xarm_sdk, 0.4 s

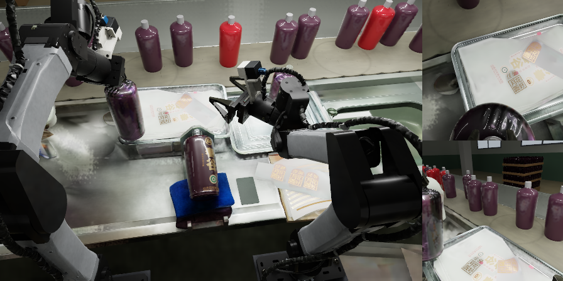R 396 -101 233, 67 74 -1, 74 -67 -1, 92. L 435 157 270, 58 -23 -78, -34 -94 2, 22. Camera -113 4 711, 59 -8 -80, -13 -99 1
right.set_servo_cartesian([396.2, -100.5, 233.5, -150.0, -89.2, 17.6])
right.set_gripper_position(842)
left.set_servo_cartesian([434.6, 157.3, 270.3, 178.6, -38.3, -19.2])
left.set_gripper_position(199)

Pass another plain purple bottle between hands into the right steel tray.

right.set_servo_cartesian([396.4, -100.7, 233.6, -148.9, -89.2, 16.4])
right.set_gripper_position(850)
left.set_servo_cartesian([453.0, 79.5, 301.8, 180.1, -43.9, -35.0])
left.set_gripper_position(0)
